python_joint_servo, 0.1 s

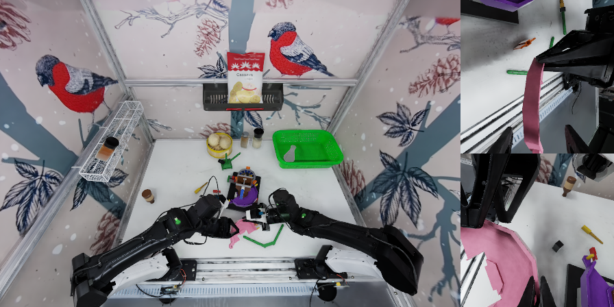R joints 46 69 30 8 -35 -34, 157 2 147, 6 90 -43, 97 4 22, 6. L joints -55 52 46 -44 19 -51, 103 65 178, 7 -68 -73, -22 -73 65, 50. Camera -127 74 901, 65 -1 -76, -1 -100 1
right.servo_j([0.810, 1.197, 0.518, 0.132, -0.615, -0.594])
right.gripper.move(0.006)
left.servo_j([-0.957, 0.907, 0.797, -0.773, 0.333, -0.882])
left.gripper.move(0.050)

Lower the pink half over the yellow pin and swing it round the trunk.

right.servo_j([0.810, 1.197, 0.518, 0.132, -0.613, -0.594])
right.gripper.move(0.000)
left.servo_j([-0.971, 0.934, 0.751, -0.701, 0.313, -0.913])
left.gripper.move(0.051)
